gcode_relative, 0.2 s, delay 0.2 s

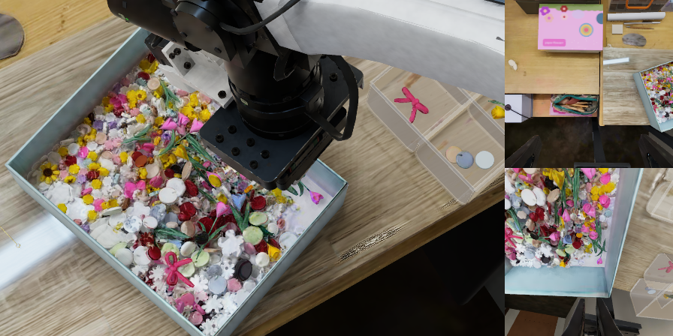R 262 -75 93, -20 -4 -98, 35 -94 -3, 13. L 273 278 312, 46 2 -89, 2 -100 -1, 95. Camera 58 74 844, 27 -15 -95, -50 -87 0

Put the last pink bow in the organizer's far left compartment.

T1 G91 G1 X-1.2 Y27.2 Z0.4 A0.1 B0.6 C0.9 S12.0
